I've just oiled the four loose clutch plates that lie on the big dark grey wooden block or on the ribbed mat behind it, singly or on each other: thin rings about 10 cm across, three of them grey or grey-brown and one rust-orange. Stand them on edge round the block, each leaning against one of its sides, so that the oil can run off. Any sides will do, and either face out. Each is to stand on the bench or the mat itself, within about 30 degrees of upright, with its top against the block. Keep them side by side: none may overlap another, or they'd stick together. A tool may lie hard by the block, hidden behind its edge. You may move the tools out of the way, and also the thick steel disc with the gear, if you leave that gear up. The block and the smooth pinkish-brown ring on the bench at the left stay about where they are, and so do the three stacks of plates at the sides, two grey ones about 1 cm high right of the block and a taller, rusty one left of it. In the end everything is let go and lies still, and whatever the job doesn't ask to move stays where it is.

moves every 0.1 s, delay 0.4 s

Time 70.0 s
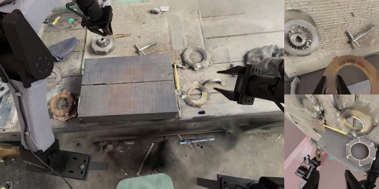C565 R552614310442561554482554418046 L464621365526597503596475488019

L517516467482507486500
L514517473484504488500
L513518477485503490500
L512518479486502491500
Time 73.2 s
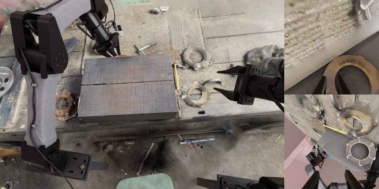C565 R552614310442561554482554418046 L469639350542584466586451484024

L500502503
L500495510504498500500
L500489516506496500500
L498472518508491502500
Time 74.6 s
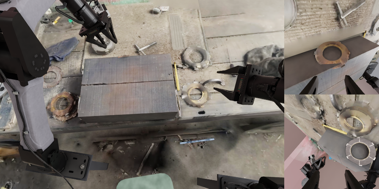C565 R552614310442561554482554418046 L464614352546588486589455508046

L467476496502483504500
L465475496503482504500
L467477496502482504500
L468480496502483504500
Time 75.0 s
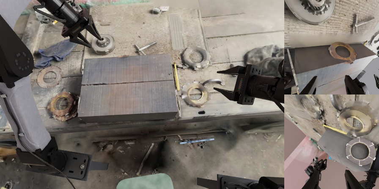C565 R552614310442561554482554418046 L452614352547588489585458531046

L475482498503487504500
L479484498503488504500
L481484498504490504500
L481484499504490504500
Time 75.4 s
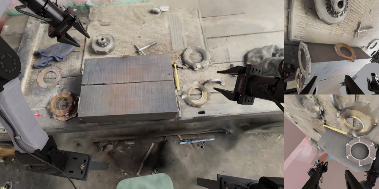C565 R552614310442561554482554418046 L443611351548588495579459545046

L480484500505490504500
L482484501506491504500
L484485501506492504500
L484484503506492504500
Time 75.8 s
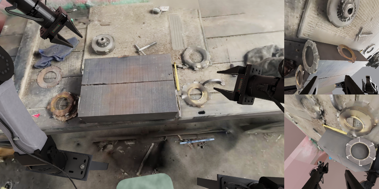C565 R552614310442561554482554418046 L439610350548588497576460552046

L484484504507492504500
L486485504507493504500
L489485504507495504500
L492485504508496504500
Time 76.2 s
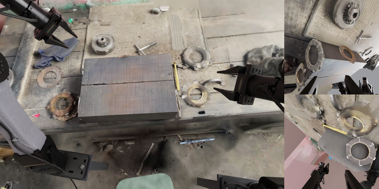C565 R552614310442561554482554418046 L435609350548588499572461558046

L493486505508497504500
L493486505508497504500
L493486506508497504500
L493488505507498504500
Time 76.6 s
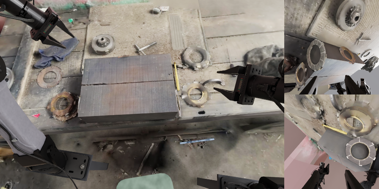C565 R552614310442561554482554418046 L433609349548588500570462561046

L494493503504498504500
L496500502501499503500
L497503501
L499503501
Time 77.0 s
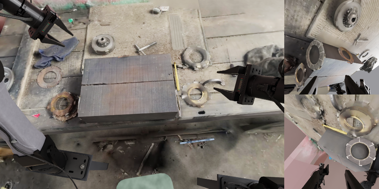C565 R552614310442561554482554418046 L433605350547588506569459560046

L500503500
L500502500
L500502500
L501502500
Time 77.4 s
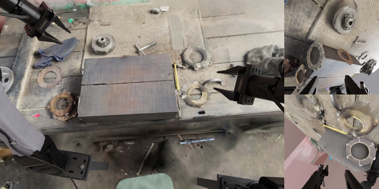C565 R552614310442561554482554418046 L432605351545589508569460560046

L501502500
L501502500
hold
L500502500
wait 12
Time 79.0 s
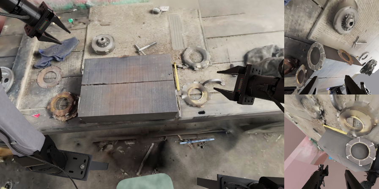C565 R552614310442561554482554418046 L432605351544589508570460560046

hold
hold
hold
hold
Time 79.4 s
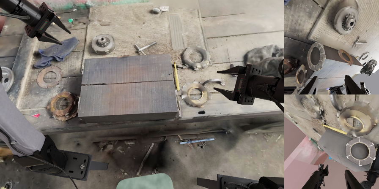C565 R552614310442561554482554418046 L432605351544589508569460560046

done
